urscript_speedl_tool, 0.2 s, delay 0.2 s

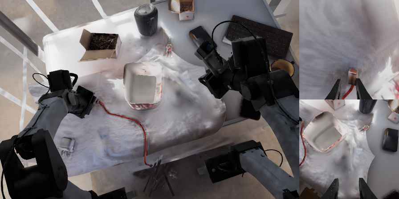R 125 647 292, -45 78 44, 71 2 70, 34. L -275 835 282, 20 93 32, 45 -37 81, 26. Camera 859, -6 94 32, 100 7 0

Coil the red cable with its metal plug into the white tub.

speedl(in_tool([0.000, 0.000, 0.000, 0.00, 0.00, 0.00]), a=5) # right
rq_move(162) # right
speedl(in_tool([-0.001, 0.001, 0.028, 0.03, 0.00, -0.02]), a=5) # left
rq_move(187) # left
